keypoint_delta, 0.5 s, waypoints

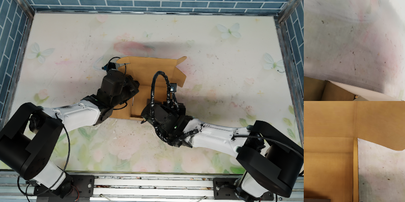R 72 791 297, 8 65 76, 100 -4 -7, 6. L -56 790 374, 47 62 63, 66 -72 22, 0. Camera 839, 0 93 36, 100 0 0

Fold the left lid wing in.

R499500499503500500493500501 L505497500500496504500497505
